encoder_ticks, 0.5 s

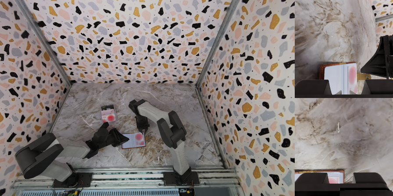R joints 37 117 90 -65 3 29, 261 -92 38, -1 -7 -100, 14 -99 7, 11. L joints -43 88 19 40 8 -70, 214 16 36, 54 -69 -48, 8 -53 84, 15. Camera -123 -90 870, 64 -3 -77, -2 -100 2
2469,3381,3070,1305,2078,2375,11,1562,3048,2259,2506,2136,1249,15

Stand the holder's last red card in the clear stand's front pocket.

2468,3386,3059,1320,2077,2374,11,1561,3052,2263,2512,2135,1247,16
